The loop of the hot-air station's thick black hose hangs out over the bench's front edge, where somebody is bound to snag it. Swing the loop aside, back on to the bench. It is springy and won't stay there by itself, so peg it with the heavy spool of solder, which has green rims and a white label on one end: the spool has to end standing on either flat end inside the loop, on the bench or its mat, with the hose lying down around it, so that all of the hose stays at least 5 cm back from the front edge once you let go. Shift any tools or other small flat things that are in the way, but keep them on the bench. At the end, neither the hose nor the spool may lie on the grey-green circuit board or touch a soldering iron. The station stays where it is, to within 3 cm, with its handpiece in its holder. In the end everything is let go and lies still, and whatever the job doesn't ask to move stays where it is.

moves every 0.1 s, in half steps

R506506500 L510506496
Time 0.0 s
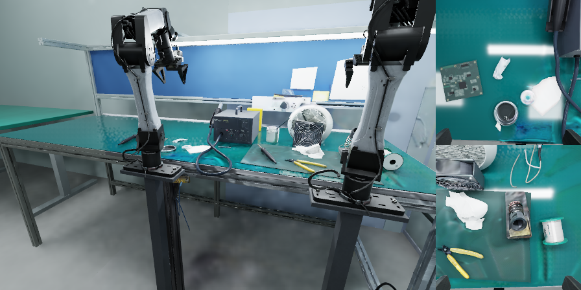C518 R621506432514590542594502466095 L449503485515588545595499470095

R511510500497498503500 L521512494500498500500
R524522500493498504500 L543526485497494500495
R534532499488494505500 L560530480499488499495
R530530500491494505500 L552522482501486499500
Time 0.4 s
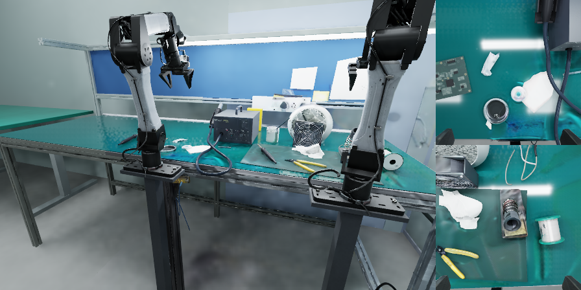C518 R625509432513591539594502465095 L457508482516590541594498467090

R528532498491490505500 L552522485504482499495
R528532498491490505500 L553524487504478499495
R533540500490488507500 L563532483501478499500
R524532502493490507500 L541520492503478497500
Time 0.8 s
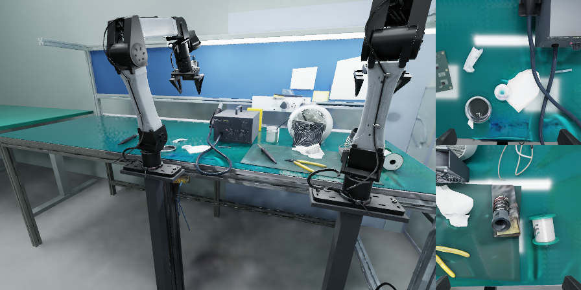C518 R630513432511593535594502466095 L467513478514591540595498470086

R524532502491490508494 L540522493504476499495
R527532500491490508494 L547526492503478500495
R534536499488490508500 L564538484500480500500
R524526500493490507500 L544530492500480500500
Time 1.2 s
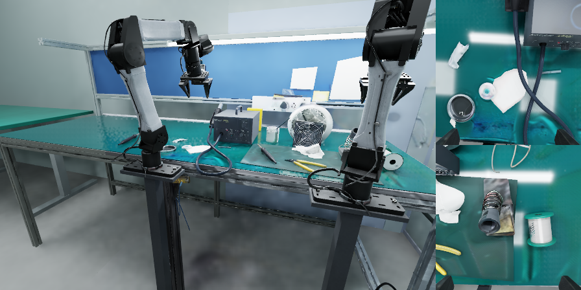C518 R635519432506595530595504468089 L476517474512591540597498474081

R524520500494490505500 L544532495500478500494
R527518500496490504500 L550532492500478500494
R535524500494490505500 L564540484500480500500
R525520501494492505500 L547534489500482500500
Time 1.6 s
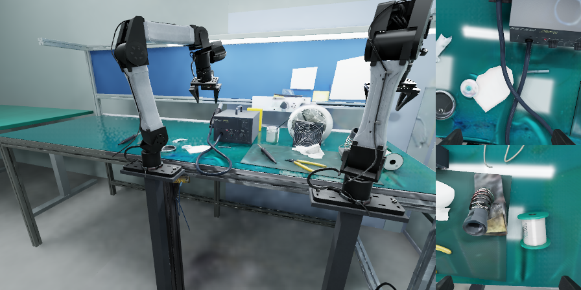C518 R640524431503597525595504471089 L486522472510592539598498479076

R525522501494492505500 L543534490501480501495
R528522501494490505500 L549532491501478501495
R534528499491492505500 L564540484500480503500
R526522498493492507500 L547532489501482501500
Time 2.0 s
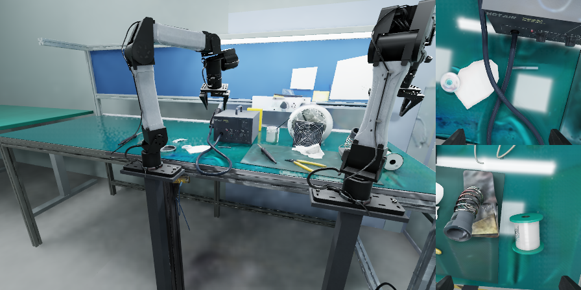C518 R646529432500598521596506473089 L496529467506593536599499485071

R520524498491492505500 L547526492501482499495
R520524495491492505500 L551522491503480497495
R524532494488492505500 L567532484501482499500
R517526492490494504500 L553524492503484500500
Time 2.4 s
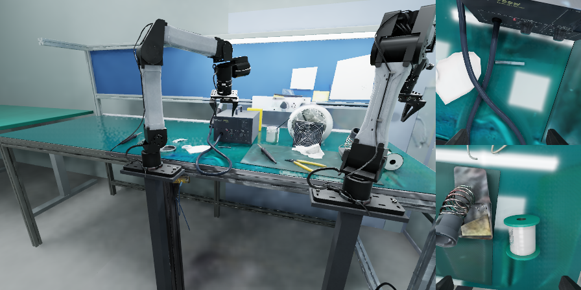C518 R649534432497598517597507475089 L505535464504594535600499491067

R514528492490494504500 L553522492503484500495
R510530493490494504500 L556520492504482499495
R512538492487494507500 L570526484503484500500
R509534492487496507500 L549524488503486500500
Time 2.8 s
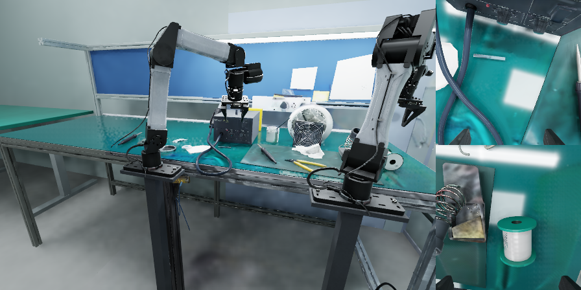C518 R651538433496599514597507477089 L514539462503594534600499495062

R507536490487496507500 L547524489503484500495
R507536490488496505500 L551524488503484500495
R509540489487494507500 L569530483501484501500
R506536489487496507500 L547528486500488503500
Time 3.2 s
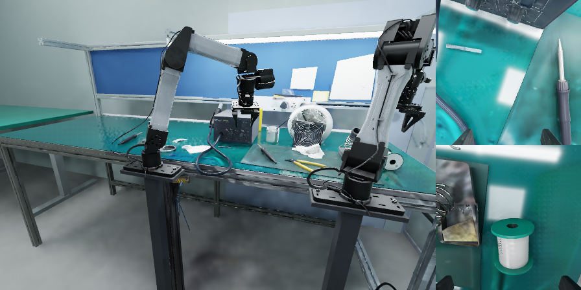C518 R653543433494599509597508478089 L526545459503594534600497501058

R505542487486496508500 L543532488500486503500
R505542487486496508500 L544532486500486503500
R505546487484494506500 L559538481500486503500
R505550487483494508500 L563550477498488504500
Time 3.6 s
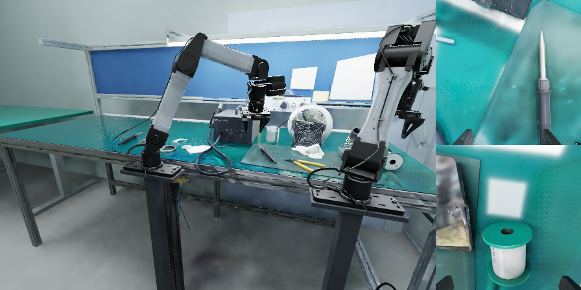C518 R655549433493600504597508479089 L536551457502594533600496506058

R503546489486494508500 L555554480497488506500
R500542489486494508500 L546548485498488504500
R498528489490494507500 L526532490498490504500
R495520488490496507500 L520526490498492504500
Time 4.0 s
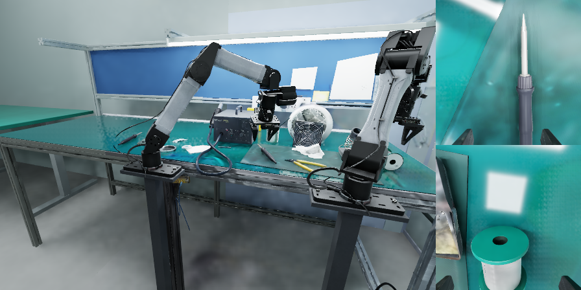C518 R657554433492600500598508480089 L543558455500595532599497510058

R493514487491496505500 L520524490498492504500
R492514488490496507500 L520526490498494504500
R492514488491496508500 L513530488498494507500
R492514488491496508500 L508526488498496507500
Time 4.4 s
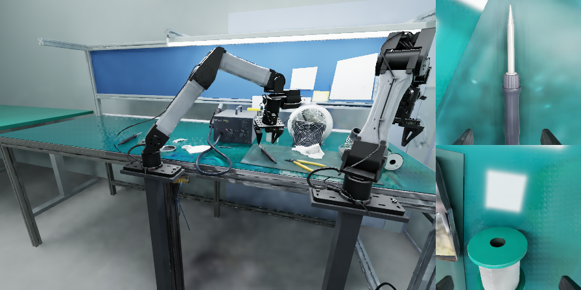C518 R657556433492600499598508480089 L547561454500595532599496512058

R492510488493496507500 L506520489498496507500
R491506490494496505500 L505518490498496507500
R491504490494496505500 L505518490498496507500
R491504490494496505500 L502520490500496508500
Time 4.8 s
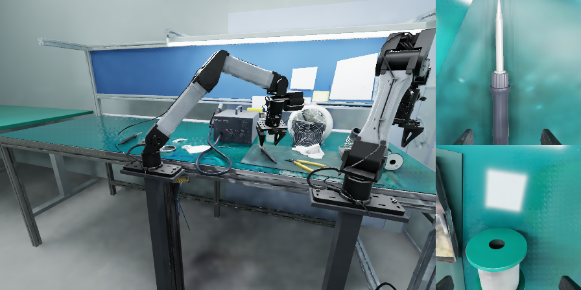C518 R657556433491600499598508480089 L551563454501595532599495513058

R489504488494496505500 L496518490498498510500
R491504490494498505500 L492514488498498510500
R491504490494498505500 L489510491498498510500
R492504491496500504500 L488508492500498508500
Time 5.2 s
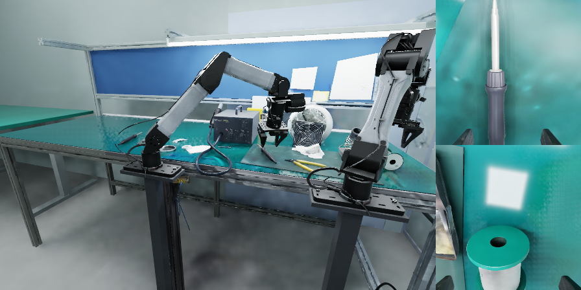C518 R657557432490599497598509481089 L552564454500595532599495514058

R495500494 L488510492500498508500
L486510491500498508500
L488510492500500508500
L490506495500500506500
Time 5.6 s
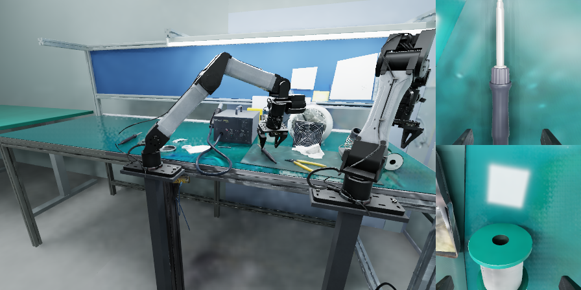C518 R656557431489599496598510481089 L551565452498595531599498514058

L494502500
L497498503
hold
hold
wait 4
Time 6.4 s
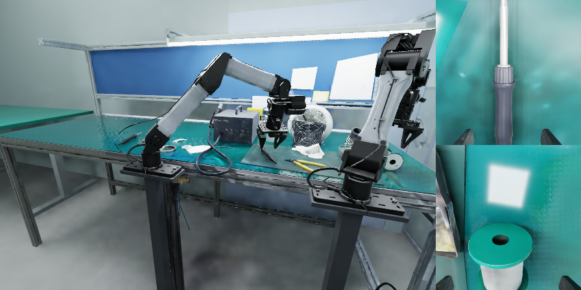C518 R656557431489599496598510481089 L550566452497595531599499514058

R499506501496498501488 L498502504
R497510503493498501488 L496504504
R494516503491498502493 L493508507
R496520504489498502500 L493508507
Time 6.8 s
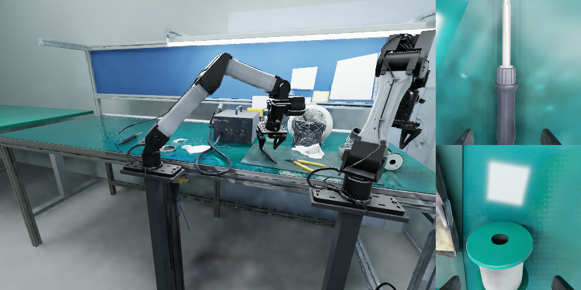C518 R656558430489599494598510481077 L550567452496595531599499514058

R493522507489496502500 L494506508
R494518508489496502500 L497500508
R497516506490498501500 L498498507
R500516506490500501500 L501494507
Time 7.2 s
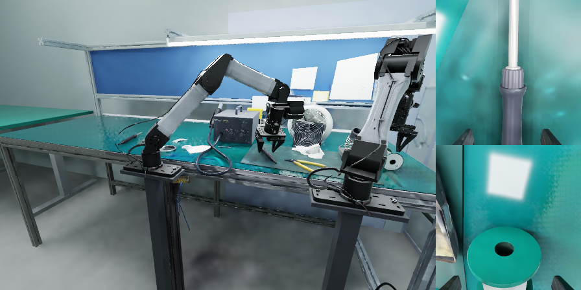C518 R654561431487598488598511483077 L548570452495595531599501514058

R500518503490500501500 L502490509
R501520504490500501500 L502490509
R498520504490500501500 L501490507
R500518506490500501500 L501490507
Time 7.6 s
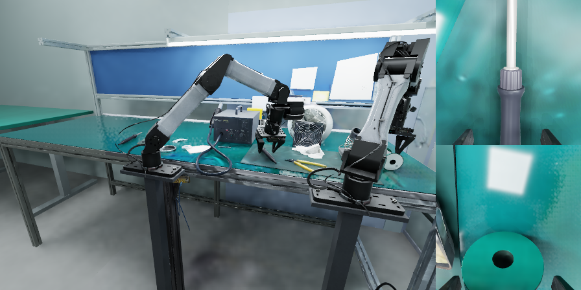C518 R654563431486598484598511483077 L549570452495595531599500514058

R498518504489500500500 L501492507
R498518504487500501500 L501492507
R497518503489500502500 L501492507
R498518504493500501500 L500494508
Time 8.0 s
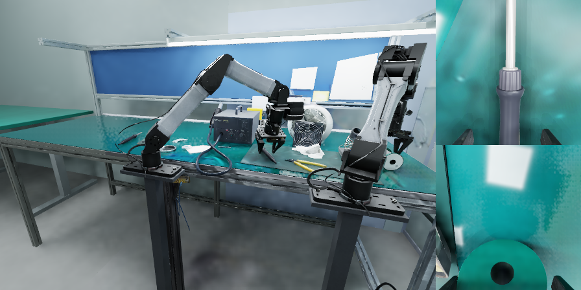C518 R654566431486597479598510483077 L549571452496595531599500514058

R499518501 L498496507
R499518501 L500496508
R497524503 L501496507
R496528501 L501494507
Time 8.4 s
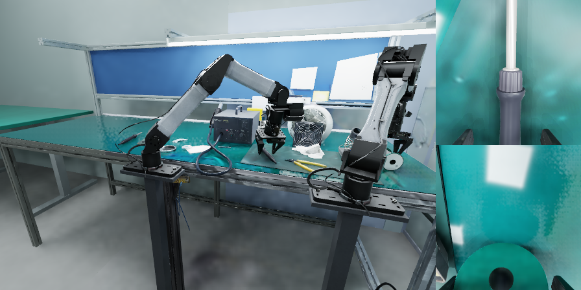C518 R654567431486597479598510483077 L549571452496595531599500514058

R496530501 L500496508
R496530504 L498496507
R497524506 L501500507
R500520506 L501506507
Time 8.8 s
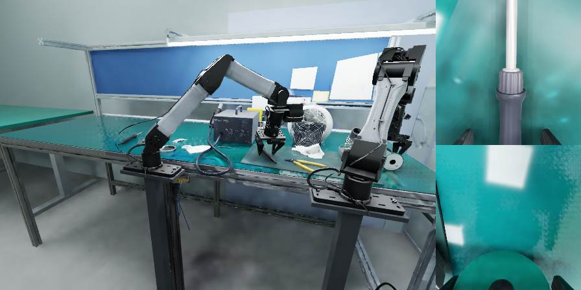C518 R654570431486597479598510483077 L549572452496595531599500514058

R498516504 L501510507
R497514503 L500514508
R497514503 L500514508
R496514501 L498520507
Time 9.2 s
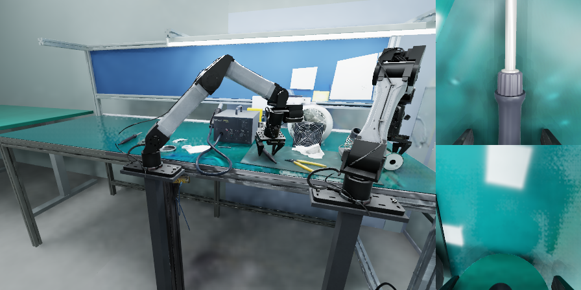C518 R654571431486597478598510483077 L549573452496595531599499514058

R500500500500500500500 L500500500
R500500500
R501496501
hold
R503496500 L500498503
R503496500 L500496503
R500496500
R500496500
